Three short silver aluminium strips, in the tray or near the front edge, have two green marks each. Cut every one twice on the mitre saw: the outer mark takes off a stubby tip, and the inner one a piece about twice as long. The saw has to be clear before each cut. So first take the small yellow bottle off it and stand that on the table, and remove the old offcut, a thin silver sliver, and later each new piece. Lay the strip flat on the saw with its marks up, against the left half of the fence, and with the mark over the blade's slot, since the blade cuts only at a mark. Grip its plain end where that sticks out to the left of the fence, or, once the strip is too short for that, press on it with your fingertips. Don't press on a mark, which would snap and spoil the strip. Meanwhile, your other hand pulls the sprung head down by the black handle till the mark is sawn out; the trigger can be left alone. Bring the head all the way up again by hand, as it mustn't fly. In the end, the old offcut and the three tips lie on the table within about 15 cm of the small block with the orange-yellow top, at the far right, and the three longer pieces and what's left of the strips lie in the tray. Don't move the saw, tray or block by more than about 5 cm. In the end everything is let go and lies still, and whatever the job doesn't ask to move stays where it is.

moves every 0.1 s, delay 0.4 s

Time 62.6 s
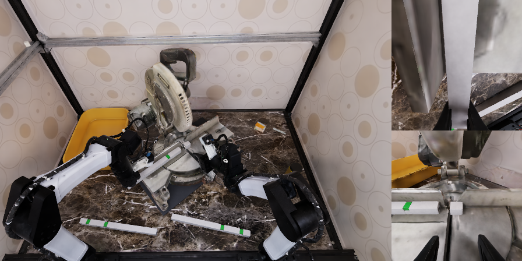C550 R500689372438534571576503565048 L439696340502600502567501426020

R501503496 L502497501
R501503496 L503497501
R501501497 L504497501
R500498499 L504497501
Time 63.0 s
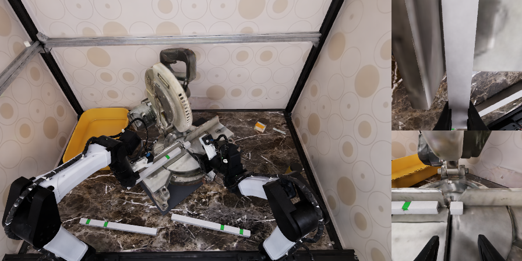C550 R500689372438534571576503565048 L439696340502600502566501425020

R500496500 L504497501
R500496500 L504498501
R500497500 L504498502
R500497500 L504498501
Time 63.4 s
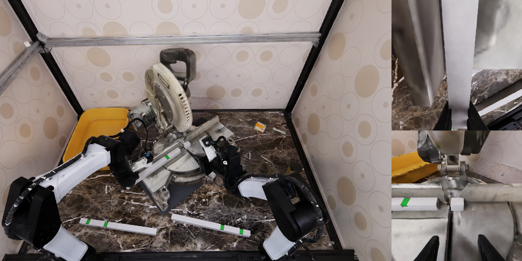C550 R501691371439535571576503565048 L438696340501600502566500425020

R500497500 L504498501
R500498499 L504498501
R500498499 L504498501
R500498499 L503498501
R500497500 L503499502
R500498500 L503499501
L503499501
L503499501
L503499502
L503499502
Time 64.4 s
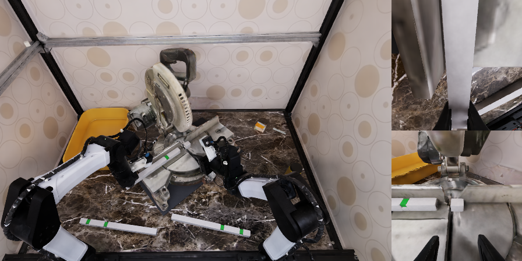C550 R501690371439534571576503565048 L438696340501600502566500425020

L502499502
L502499502
R491505511 L502499502
R481510521 L502499501
R476513527500501500500
R474513533 L501499501500500500523
R475511534 L500500501500500500523
R478507533502503501500 L493499495507501496520
